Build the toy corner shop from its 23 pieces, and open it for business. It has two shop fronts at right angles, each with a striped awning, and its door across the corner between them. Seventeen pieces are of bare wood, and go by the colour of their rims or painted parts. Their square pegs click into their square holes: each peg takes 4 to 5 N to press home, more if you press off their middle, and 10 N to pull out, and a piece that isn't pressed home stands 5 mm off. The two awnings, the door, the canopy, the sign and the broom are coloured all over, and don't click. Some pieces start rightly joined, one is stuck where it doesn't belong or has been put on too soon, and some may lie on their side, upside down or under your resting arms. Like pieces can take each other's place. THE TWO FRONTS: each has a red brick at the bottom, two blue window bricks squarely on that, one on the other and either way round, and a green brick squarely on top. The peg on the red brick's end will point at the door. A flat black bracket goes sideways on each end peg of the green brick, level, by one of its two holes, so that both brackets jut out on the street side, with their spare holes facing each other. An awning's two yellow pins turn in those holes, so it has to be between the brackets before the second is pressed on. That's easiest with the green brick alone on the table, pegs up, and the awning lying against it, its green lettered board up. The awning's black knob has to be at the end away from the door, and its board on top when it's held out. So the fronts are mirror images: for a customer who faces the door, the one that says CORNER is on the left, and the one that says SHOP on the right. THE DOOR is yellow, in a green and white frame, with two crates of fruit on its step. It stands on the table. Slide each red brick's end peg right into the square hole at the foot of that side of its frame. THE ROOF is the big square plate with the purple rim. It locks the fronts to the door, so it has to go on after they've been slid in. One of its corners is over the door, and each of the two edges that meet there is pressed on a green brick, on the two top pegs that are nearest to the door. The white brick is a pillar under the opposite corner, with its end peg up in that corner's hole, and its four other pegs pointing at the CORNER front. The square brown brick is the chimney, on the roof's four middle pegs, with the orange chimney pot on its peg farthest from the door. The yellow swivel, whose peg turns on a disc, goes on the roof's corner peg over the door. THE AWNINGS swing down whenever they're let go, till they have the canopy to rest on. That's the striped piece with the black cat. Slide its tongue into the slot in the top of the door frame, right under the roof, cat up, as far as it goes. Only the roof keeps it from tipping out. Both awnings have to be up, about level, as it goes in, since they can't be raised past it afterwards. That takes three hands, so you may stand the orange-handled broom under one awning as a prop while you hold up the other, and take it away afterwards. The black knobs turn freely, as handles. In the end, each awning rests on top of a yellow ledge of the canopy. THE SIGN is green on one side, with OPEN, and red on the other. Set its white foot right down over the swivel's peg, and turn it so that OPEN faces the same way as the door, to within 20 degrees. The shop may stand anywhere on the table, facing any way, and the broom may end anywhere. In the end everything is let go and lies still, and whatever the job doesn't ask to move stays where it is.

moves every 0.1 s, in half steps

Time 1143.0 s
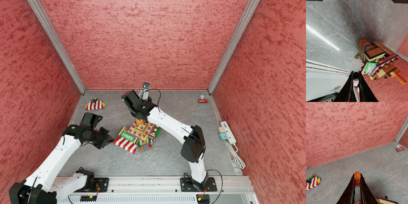C550 R491651388518537591596514475010 L445688331546586521540458582011

R484450448515508513491
R472444437516506516491
R481450448514506512491
R485450446514506514491
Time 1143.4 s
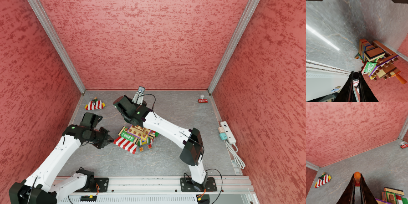C550 R483647379514533593595524478010 L445688331546586521540458582011

R486458444514506514491
R481462435514506514491
R488462443511504512491
R487464440511504512491
